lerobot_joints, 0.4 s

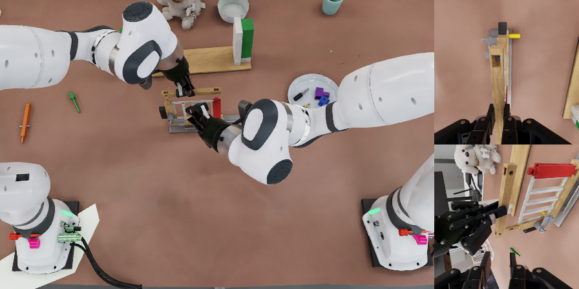R joints 51 2 22 -134 -113 147 -128, 233 74 258, 68 56 -48, -45 -20 -87, 28. L joints 1 0 -53 -134 -17 145 -130, 342 84 208, 1 -26 -97, 100 5 0, 14. Camera -298 -1 1232, 41 1 -91, -1 -100 -1
{"right_j1.pos": 51.3, "right_j2.pos": 2.5, "right_j3.pos": 22.5, "right_j4.pos": -133.6, "right_j5.pos": -113.1, "right_j6.pos": 147.4, "right_j7.pos": -128.1, "right_grip.pos": 32, "left_j1.pos": 1.3, "left_j2.pos": -0.3, "left_j3.pos": -52.7, "left_j4.pos": -133.9, "left_j5.pos": -17.3, "left_j6.pos": 144.9, "left_j7.pos": -129.8, "left_grip.pos": 16}

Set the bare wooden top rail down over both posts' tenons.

{"right_j1.pos": 51.3, "right_j2.pos": 2.6, "right_j3.pos": 22.4, "right_j4.pos": -133.3, "right_j5.pos": -113.0, "right_j6.pos": 147.7, "right_j7.pos": -128.4, "right_grip.pos": 32, "left_j1.pos": 1.3, "left_j2.pos": 0.9, "left_j3.pos": -52.6, "left_j4.pos": -134.1, "left_j5.pos": -16.1, "left_j6.pos": 145.9, "left_j7.pos": -130.0, "left_grip.pos": 0}
